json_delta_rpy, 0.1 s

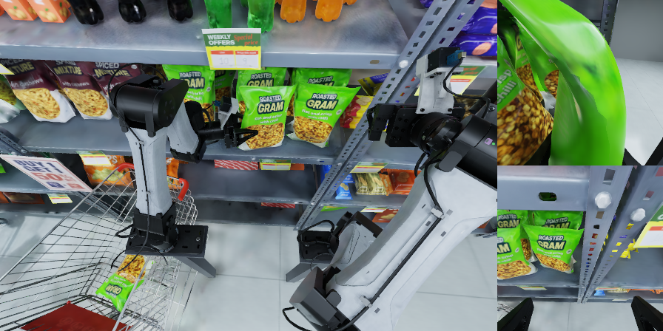R 190 -269 318, 85 0 -52, 2 -100 3, 95. L 327 11 106, 19 -98 -1, -98 -19 4, 48. Camera -139 3 651, 51 2 -86, 5 -100 0

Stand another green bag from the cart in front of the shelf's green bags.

{"left": {"position": {"x": -0.8, "y": 0.2, "z": -0.4}, "grip": 0.48}}
